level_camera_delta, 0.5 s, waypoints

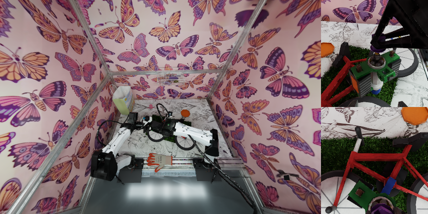R 53 644 349, 16 73 66, 97 0 -23, 20. L -58 651 345, 96 25 8, 9 -2 -100, 38. Camera 883, -1 77 64, 100 2 0

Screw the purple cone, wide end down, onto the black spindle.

R502497501501500499480 L500498499501501499501
